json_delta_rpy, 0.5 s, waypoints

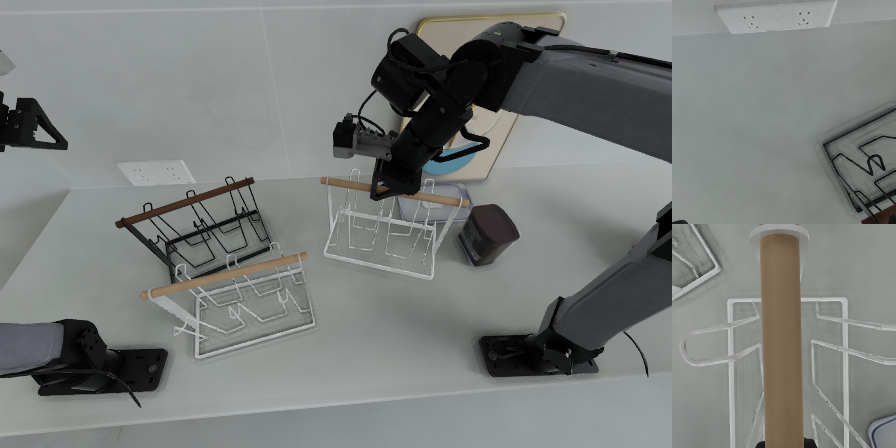R 241 -100 219, 12 36 -93, 96 -28 2, 14. L 272 447 311, 46 1 -89, 0 -100 -1, 92. Camera -87 -14 568, 59 -2 -81, -4 -100 0

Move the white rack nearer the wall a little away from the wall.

{"right": {"position": {"x": -12.7, "y": -4.3, "z": -26.5}, "rotation": {"roll": 1.0, "pitch": 0.8, "yaw": 6.8}, "grip": 0.00}, "left": {"position": {"x": 0.0, "y": -0.1, "z": 0.1}}}
